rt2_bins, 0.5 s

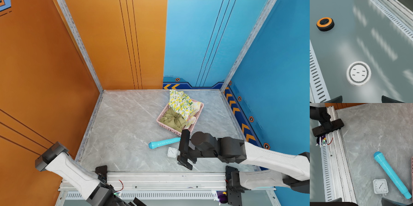R 96 -65 224, 19 69 -70, 96 -29 -2, 74. L -144 145 87, -36 -63 -69, -87 49 1, 74. Camera -107 62 879, 64 1 -77, 0 -100 -1

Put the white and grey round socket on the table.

0 128 128 128 128 128 128 0 126 125 125 128 128 128 1
